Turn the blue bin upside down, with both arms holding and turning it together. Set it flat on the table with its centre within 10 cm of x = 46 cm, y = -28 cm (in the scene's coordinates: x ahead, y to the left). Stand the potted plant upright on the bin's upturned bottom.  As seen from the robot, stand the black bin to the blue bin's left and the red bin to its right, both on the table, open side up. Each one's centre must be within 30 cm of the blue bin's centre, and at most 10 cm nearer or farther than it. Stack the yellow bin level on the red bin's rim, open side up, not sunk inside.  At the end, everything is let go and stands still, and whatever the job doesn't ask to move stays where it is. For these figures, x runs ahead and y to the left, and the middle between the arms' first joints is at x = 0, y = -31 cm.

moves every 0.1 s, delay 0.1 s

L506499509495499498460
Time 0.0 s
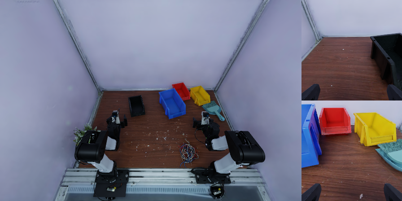C550 R595703381498530595600497503091 L439695379488519597599507511091

L511498519489498496460
L515493526485497495468
L516491526483496494488
L514500519477494494494
L514507514473493494500
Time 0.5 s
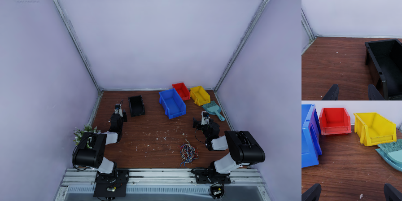C550 R595703381498530595600497503091 L444690389489529595599503510041

L514508511471493494500
L514507508471493494500
L508513501477494497500
L508521496476494498500
L507523494476494499500
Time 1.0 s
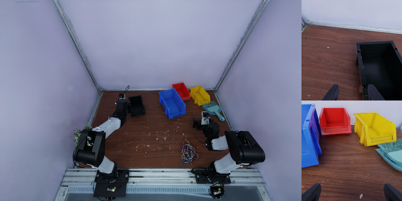C550 R595703381498530595600497503091 L451686398488553584599499514041

L509515500479494498500
L508509500484494499500
L505511497486495499500
L503513496487495500500
L503511498488496500500
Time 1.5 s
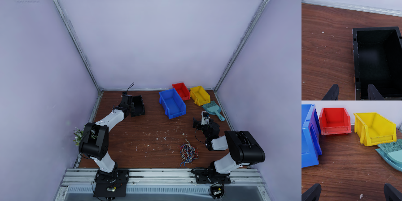C550 R595703381498530595600497503091 L455690400487570571598500519041

L504508499490496500500
L505506500491497500500
L503505499493497501500
L501503499495498501500
L500502498497498501500
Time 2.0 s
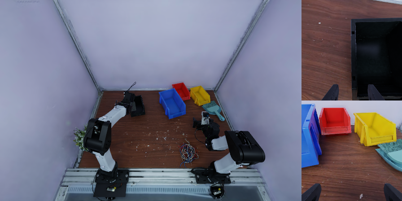C550 R595703381498530595600497503091 L457693400486577562598501521041

hold
hold
hold
L499498501
hold
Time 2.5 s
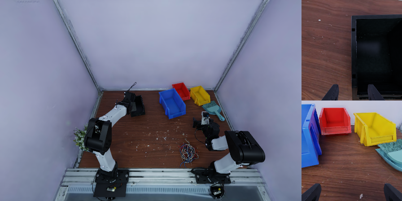C550 R595703381498530595600497503091 L457694400485578561598502522041

hold
hold
hold
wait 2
L501508508
L502515514
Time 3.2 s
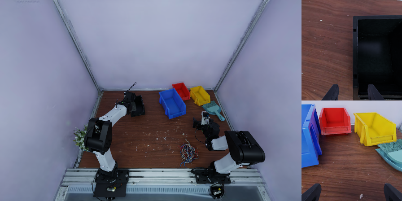C550 R595703381498530595600497503091 L457694400484578560597503523041

L502515514
L500513514
L499507515503500499500
L499506517504500499500
L500504514503501499500
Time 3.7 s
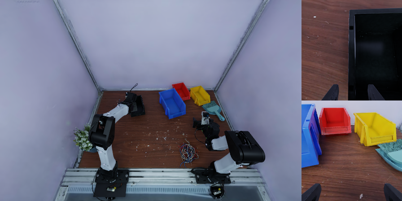C550 R595703381498530595600497503091 L458701403483579558597504522041

L498504512
L497502511
L497503511
L496504511
L497505510
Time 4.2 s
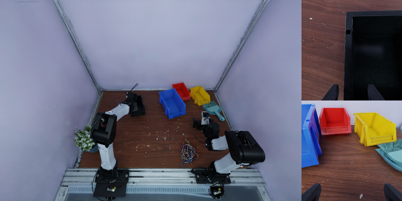C550 R595703381498530595600497503091 L458703406483579559597504523041

L497504510
L497502508
L498500507
L498498506
L498498505
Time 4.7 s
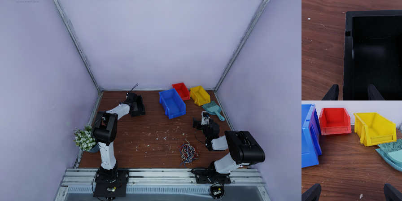C550 R595703381498530595600497503091 L458705408483579559597504523041

L498499504
L498499504
L499500503
hold
hold
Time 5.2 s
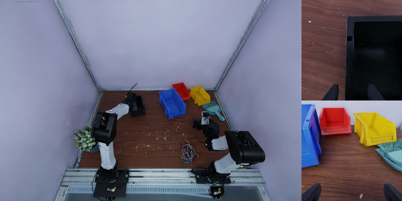C550 R595703381498530595600497503091 L457704409484578560597503522041

hold
hold
L499502499
hold
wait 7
L500501499500499500460
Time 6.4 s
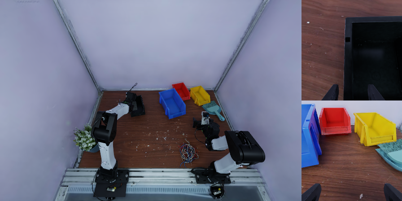C550 R595703381498530595600497503091 L457705409485578561598502522041

L500501499500499500460
L500501499500499500482
L500502498499500501492
L500501498499500501492
L500501498499500501492
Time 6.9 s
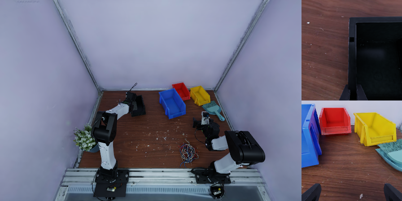C550 R595703381498530595600497503091 L457704410485578561598502522009

L500502498
L500501498
L494491500500502501492
L489481502499503501492
L476476507499508501492
L465472511500512501492
L472475510501511500492
L478479511503512499492
L486482513504514499492
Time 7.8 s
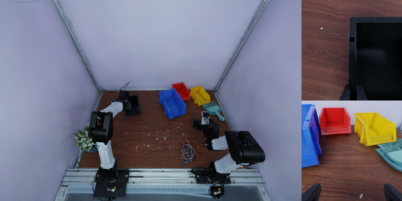C550 R595703381498530595600497503091 L445703411487580558598504517010

L487483514504515498492
L491484513505512498492
L494488514505509498492
L499492514505509498492
L499494515505508498492
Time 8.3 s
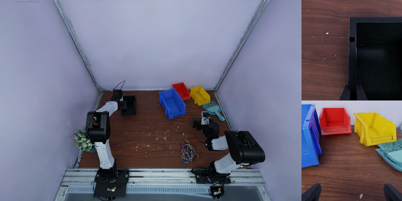C550 R595703381498530595600497503091 L439703412493581559600504507010

L498495513505507498492
L499497511504505499492
L501499509503504499492
L501501507503503499492
L501503506502502499492
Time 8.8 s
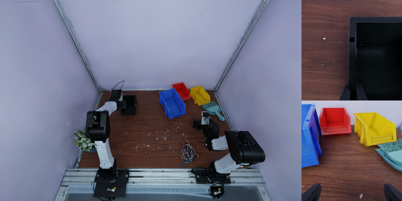C550 R595703381498530595600497503091 L439704414497579561600502502010

L501504504
L501503503
L500503501
L500503500
L500503500
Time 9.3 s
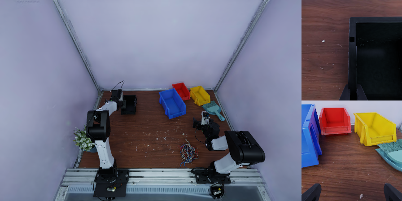C550 R595703381498530595600497503091 L439704416497578562600502501010

L500503500
L500502500
L500502500
hold
hold
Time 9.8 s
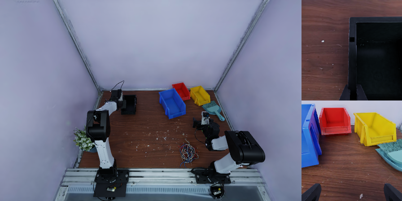C550 R595703381498530595600497503091 L439705416498578562600501501010

hold
hold
R496500503496500507460 L500501500500501501532
R492499506492499514460 L500502500500501500532
R490497508489499518467 L503486495501501500524
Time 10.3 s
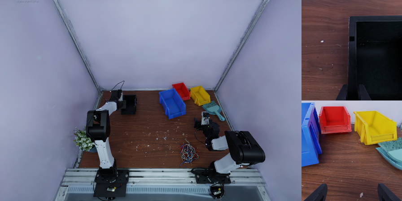C550 R594704381498532595600499502063 L439706415499579562600502500028

R489493510489499519488 L505466492503501499500
R489499506488499518494 L506454490504502499500
R488503503485500519500 L516444490507506498500
R486502502484500521500 L527440491510510497500
R488498502488500517500 L525452494509509497500
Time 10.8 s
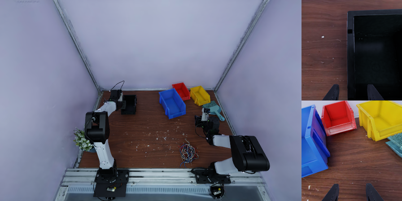C550 R591703384491542590598519501040 L440701412500579561600502497040

R488495501488500518500 L536464494509513495500
R487496500486500518500 L544472495509517494500
R488494501488500516500 L540475496509515494500
R491493501493500511500 L545472500512517493500
R494497499496500507500 L547468502515518492500
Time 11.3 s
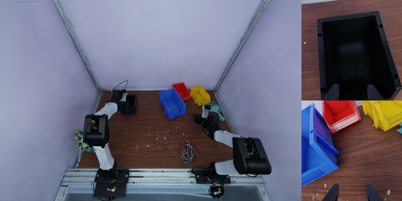C550 R587703385483552584593537496040 L451698408513577562598498482040

R496497499498499504500 L542468503515517493500
R497494501500499503500 L547469503515518492500
R497492502 L549469503516519491500
R498491503 L544470503515517492500
R499491504 L547472501514518492500
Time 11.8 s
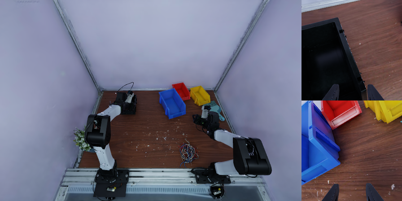C550 R586704384480555581591541494040 L465698407530571563593493463040

R500494503 L549473500515519491500
R500498501 L544476500513517492500
L547482498512519492500
L549486498512520491500
L543490497511517492500
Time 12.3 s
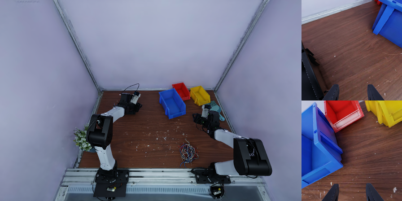C550 R586702384480553582591542496040 L479695406548562563583492445040

L546493494510519492500
L548492494511520491500
L543488496511518491500
L546489493512519491500
L548489491513520490500
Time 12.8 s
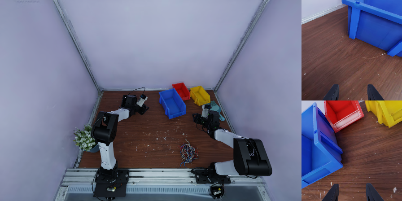C550 R586702384480553582591542496040 L493700403564554555569491429040

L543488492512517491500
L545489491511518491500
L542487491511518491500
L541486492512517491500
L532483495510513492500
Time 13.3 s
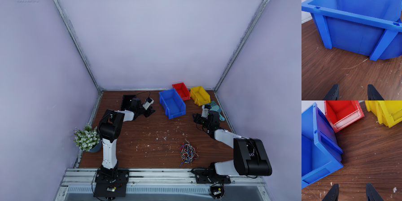C550 R586702384480553582591542496040 L506704399577546545554492416040

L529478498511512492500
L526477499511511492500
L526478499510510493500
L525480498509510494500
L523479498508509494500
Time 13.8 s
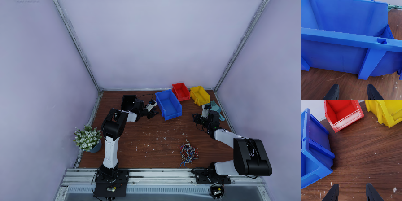C550 R586702384480553582591542496040 L514706396584540538543495410040

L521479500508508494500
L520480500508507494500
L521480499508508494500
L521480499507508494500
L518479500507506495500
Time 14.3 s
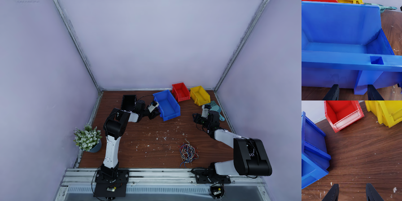C550 R586702384480553582591542496040 L517706395586537535539496408040

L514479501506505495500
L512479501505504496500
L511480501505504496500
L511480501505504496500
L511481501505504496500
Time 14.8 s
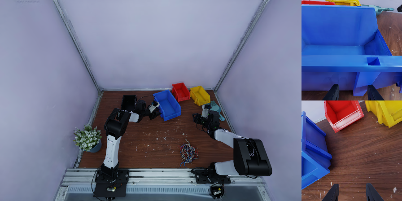C550 R586702384480553582591542496040 L518706395587535534537497407040

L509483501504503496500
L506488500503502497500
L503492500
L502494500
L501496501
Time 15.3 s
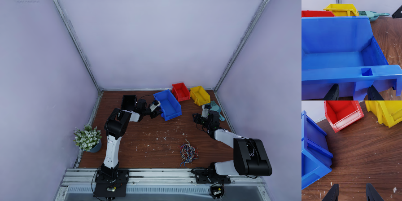C550 R586702384480553582591542496040 L521702395589531532534500406040

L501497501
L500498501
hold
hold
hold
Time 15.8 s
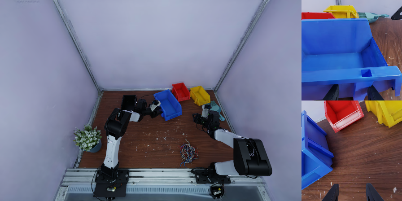C550 R586702384480553582591542496040 L521701395590531532534500406040

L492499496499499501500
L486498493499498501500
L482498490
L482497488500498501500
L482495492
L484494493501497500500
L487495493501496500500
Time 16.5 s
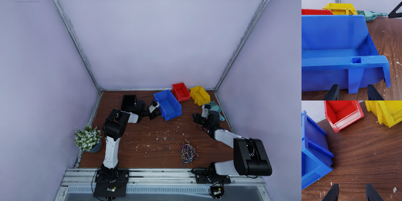C550 R586702384480553582591542496040 L518702392589532532535499406040

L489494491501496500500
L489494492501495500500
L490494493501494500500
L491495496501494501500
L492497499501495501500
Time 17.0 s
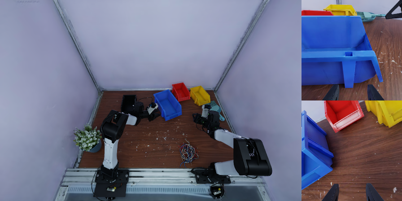C550 R586702384480553582591542496040 L516700388589531534536499407040

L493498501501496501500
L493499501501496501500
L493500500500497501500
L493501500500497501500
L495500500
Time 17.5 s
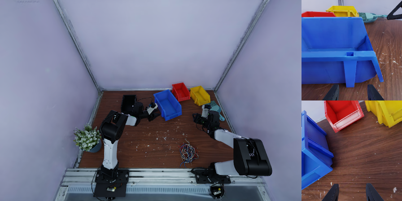C550 R586702384480553582591542496040 L515700388588530536538500408040

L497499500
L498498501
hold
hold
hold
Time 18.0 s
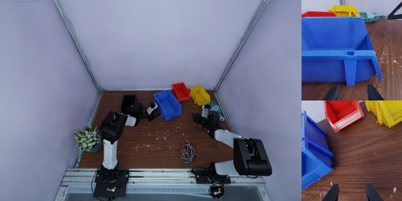C550 R586702384480553582591542496040 L515699388587531538540500408040

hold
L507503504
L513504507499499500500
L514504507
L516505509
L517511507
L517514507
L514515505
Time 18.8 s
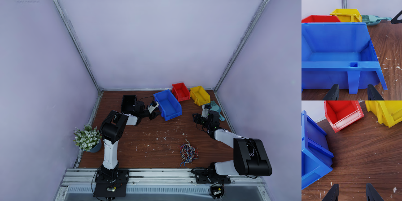C550 R586702384480553582591542496040 L518697391587530540541501409040

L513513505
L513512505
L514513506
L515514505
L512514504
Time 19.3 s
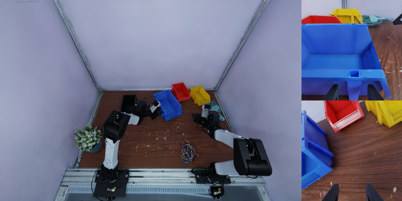C550 R586702384480553582591542496040 L521698392587529540541501409040

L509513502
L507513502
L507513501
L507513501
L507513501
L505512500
